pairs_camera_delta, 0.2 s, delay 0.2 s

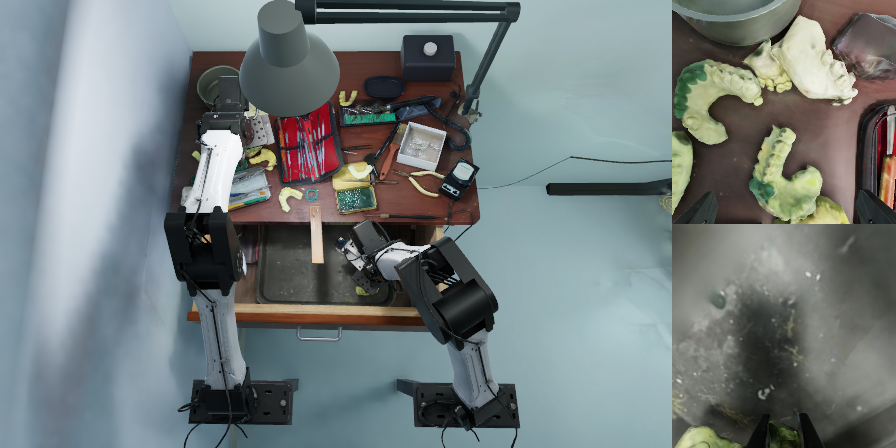R 86 130 1052, -8 25 97, 65 -72 24, 18. L -215 -210 986, -9 -15 98, 97 -24 5, 85. Camera 916, -1 -33 -94

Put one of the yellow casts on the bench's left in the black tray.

R: position x=-13 y=+0 z=+10 rotation rx=+0.6 ry=-2.6 rz=-1.0 grip=-18 | L: position x=+0 y=-2 z=-2 rotation rx=+0.8 ry=-0.1 rz=+0.0 grip=+1
